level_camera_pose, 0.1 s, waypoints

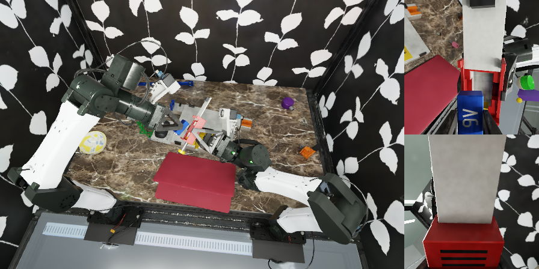R -14 534 353, -84 -49 25, -26 75 61, 50. L -63 514 361, 80 60 -1, 45 -61 -65, 25. Camera 909, 1 84 54, 100 -2 0
R496633338416451525474575561050 L484628340580560499545439435025

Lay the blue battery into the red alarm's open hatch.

R496633338417451526475575561008 L488627341583555500541439432000
